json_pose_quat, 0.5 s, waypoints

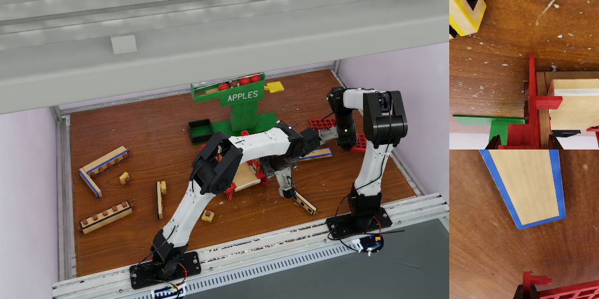R 273 -393 47, -5 -28 -96, 93 -36 5, 6. L 218 -78 94, 48 8 -88, -17 98 0, 35. Camera -598 311 1164, 65 -19 -74, -27 -96 1
{"right": {"position": [0.273, -0.393, 0.047], "rotation": [0.101, 0.818, 0.557, -0.101], "gripper": 0.006}, "left": {"position": [0.218, -0.078, 0.094], "rotation": [0.248, -0.085, 0.965, 0.020], "gripper": 0.035}}

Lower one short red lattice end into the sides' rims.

{"right": {"position": [0.274, -0.394, 0.059], "rotation": [0.109, 0.820, 0.554, -0.089], "gripper": 0.000}, "left": {"position": [0.218, -0.078, 0.095], "rotation": [0.248, -0.085, 0.965, 0.021], "gripper": 0.036}}
